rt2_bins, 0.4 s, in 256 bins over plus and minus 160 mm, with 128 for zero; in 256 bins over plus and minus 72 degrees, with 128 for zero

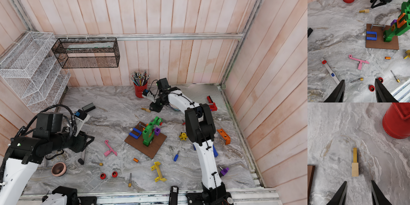R 505 -59 57, 29 49 -82, 88 -48 3, 36. L 218 220 233, 52 -38 -76, -52 -85 7, 46. Camera -115 -55 858, 63 -1 -77, -3 -100 -1

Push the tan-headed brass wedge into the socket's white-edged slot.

0 128 128 127 128 128 128 169 128 128 128 128 127 128 147
